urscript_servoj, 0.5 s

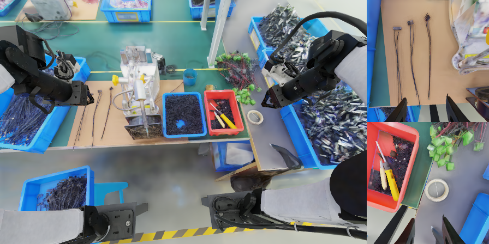R joints -25 94 79 -63 -10 -41, 322 -343 154, 26 7 -96, 30 -95 1, 33. L joints 11 94 76 -53 7 12, 368 281 149, 35 -5 -93, -5 -100 4, 49. Camera 59 -7 565, 45 -8 -89, -9 -100 4
servoj([-0.4334, 1.6473, 1.3759, -1.0986, -0.1711, -0.7099]) # right
rq_move(164) # right
servoj([0.1908, 1.6456, 1.3309, -0.9226, 0.1294, 0.2134]) # left
rq_move(119) # left

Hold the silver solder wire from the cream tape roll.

servoj([-0.4635, 1.7968, 1.3314, -0.9770, -0.1657, -0.8679]) # right
rq_move(207) # right
servoj([0.1745, 1.8405, 1.3481, -0.7997, 0.1625, 0.1925]) # left
rq_move(163) # left
